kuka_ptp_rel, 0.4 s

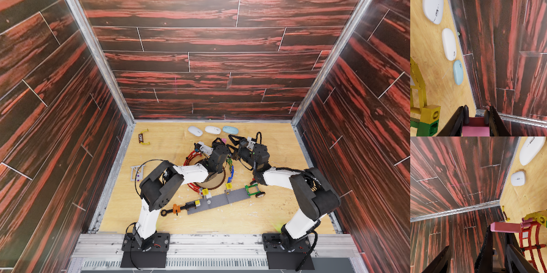R joints 24 98 41 52 -17 98, 414 -74 204, 76 64 -8, -17 8 -98, 67. L joints -48 115 69 28 -40 -96, 439 -18 168, 96 -10 -25, 23 -13 96, 28. Camera -114 51 911, 62 0 -78, 0 -100 0

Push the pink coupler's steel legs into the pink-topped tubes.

R: GRIP(67.9)
L: PTP_REL {A1 0.03, A2 -0.25, A3 0.00, A4 0.12, A5 -0.08, A6 -0.23}
L: GRIP(14.9)
